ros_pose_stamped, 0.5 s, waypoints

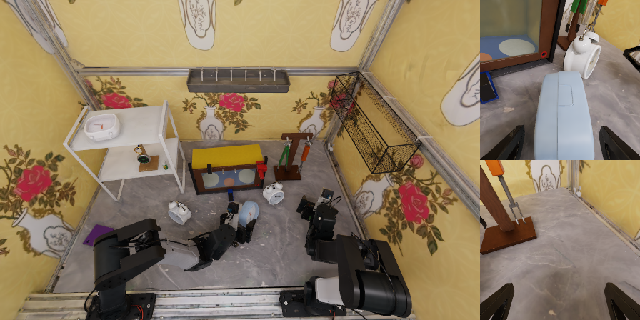R 332 -383 68, 89 -27 -38, -32 -94 -8, 92. L 271 -93 60, 75 -56 -35, -51 -83 23, 78. Camera -63 -63 801, 65 -2 -76, -2 -100 1
right_pose: {position: {x: 0.3320, y: -0.3832, z: 0.0684}, orientation: {x: 0.815, y: -0.159, z: 0.554, w: 0.057}}
right_gripper: {position: 0.0922}
left_pose: {position: {x: 0.2706, y: -0.0925, z: 0.0601}, orientation: {x: 0.805, y: -0.160, z: 0.517, w: 0.244}}
left_gripper: {position: 0.0778}

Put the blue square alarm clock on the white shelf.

right_pose: {position: {x: 0.3320, y: -0.3832, z: 0.0685}, orientation: {x: 0.815, y: -0.159, z: 0.554, w: 0.057}}
left_pose: {position: {x: 0.2708, y: -0.0910, z: 0.0572}, orientation: {x: 0.806, y: -0.161, z: 0.516, w: 0.242}}
left_gripper: {position: 0.0381}
